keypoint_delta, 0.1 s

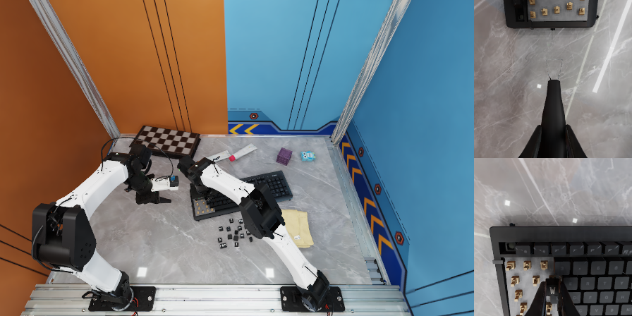R -127 842 492, -3 97 23, 97 -3 24, 14. L -296 764 431, 17 98 6, 23 2 -97, 23. Camera 885, 0 77 64, 100 0 0

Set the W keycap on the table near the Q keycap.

R503468495494495512485497510 L500500500494500522505501477
